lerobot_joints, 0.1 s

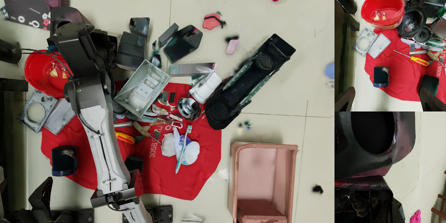R joints 14 150 149 -44 5 -73, 651 -12 132, 71 8 -70, 71 -12 70, 7. L joints -15 78 98 -83 -7 -13, 280 101 296, 46 0 -89, 0 -100 -1, 92. Camera 464 -167 693, -7 -9 -99, 1 -100 9
{"right_j1.pos": 13.5, "right_j2.pos": 149.9, "right_j3.pos": 149.5, "right_j4.pos": -44.2, "right_j5.pos": 5.3, "right_j6.pos": -73.4, "right_grip.pos": 8, "left_j1.pos": -14.9, "left_j2.pos": 78.1, "left_j3.pos": 98.3, "left_j4.pos": -83.4, "left_j5.pos": -7.0, "left_j6.pos": -12.9, "left_grip.pos": 100}

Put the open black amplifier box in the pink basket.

{"right_j1.pos": 13.8, "right_j2.pos": 148.2, "right_j3.pos": 149.6, "right_j4.pos": -43.6, "right_j5.pos": 6.2, "right_j6.pos": -74.0, "right_grip.pos": 0, "left_j1.pos": -14.9, "left_j2.pos": 78.1, "left_j3.pos": 98.3, "left_j4.pos": -83.4, "left_j5.pos": -7.0, "left_j6.pos": -12.9, "left_grip.pos": 100}
